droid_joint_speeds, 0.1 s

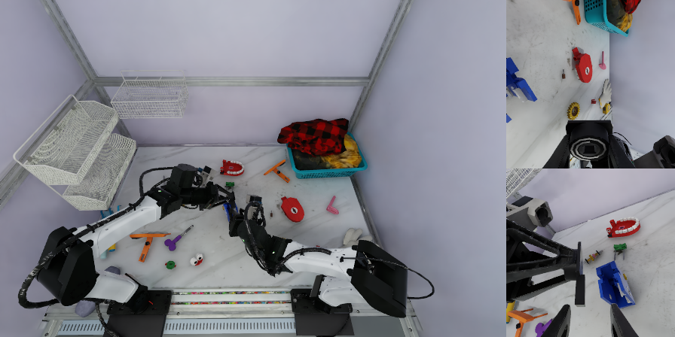R joints 63 74 32 21 34 43, 252 -18 184, 85 43 -32, 24 -84 -49, 37. L joints -30 84 58 -13 37 -53, 295 14 205, 22 -83 -50, -3 -52 85, 33. Camera -105 -70 883, 62 -1 -79, -1 -100 1

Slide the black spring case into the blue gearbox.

[-0.04, 0.08, 0.04, 0.01, -0.03, -0.02, 0.61, 0.01, -0.01, -0.05, 0.06, 0.02, -0.03, 1.00]
